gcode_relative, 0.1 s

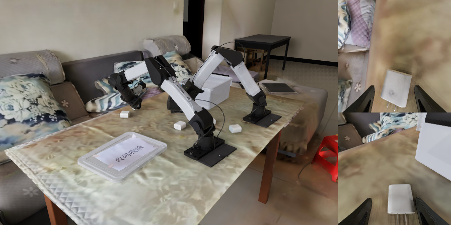R 345 20 32, 79 -45 -42, -52 -85 -6, 72. L 553 155 30, 29 -61 -74, -95 -9 -30, 65. Camera -533 988 553, 64 -66 -39, -71 -70 0

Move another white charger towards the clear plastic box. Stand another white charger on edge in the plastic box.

T1 G91 G1 X1.0 Y-1.0 Z-1.9
T2 G91 G1 X0.5 Y-0.9 Z-0.9 A0.0 B0.0 C0.0 S65.9
